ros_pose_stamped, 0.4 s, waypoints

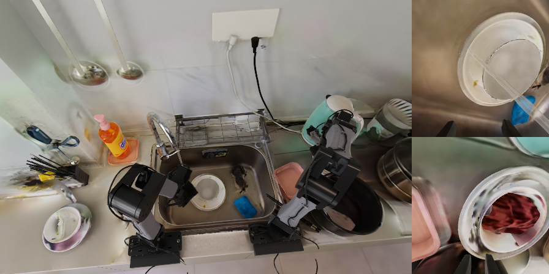R 244 -477 123, 4 -29 -96, 21 -93 29, 16. L 200 94 -55, 18 -28 -94, 54 -78 33, 47. Camera -141 26 902, 57 -3 -82, -9 -100 -3
right_pose: {position: {x: 0.2437, y: -0.4769, z: 0.1229}, orientation: {x: 0.983, y: 0.108, z: 0.005, w: 0.146}}
right_gripper: {position: 0.0158}
left_pose: {position: {x: 0.2001, y: 0.0937, z: -0.0546}, orientation: {x: 0.941, y: 0.293, z: 0.048, w: 0.162}}
left_gripper: {position: 0.0472}

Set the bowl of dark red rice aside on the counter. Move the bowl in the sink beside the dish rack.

right_pose: {position: {x: 0.2398, y: -0.4788, z: 0.1206}, orientation: {x: 0.983, y: 0.109, z: -0.002, w: 0.146}}
right_gripper: {position: 0.0156}
left_pose: {position: {x: 0.2115, y: 0.0815, z: -0.0891}, orientation: {x: 0.936, y: 0.306, z: 0.059, w: 0.164}}
left_gripper: {position: 0.0460}
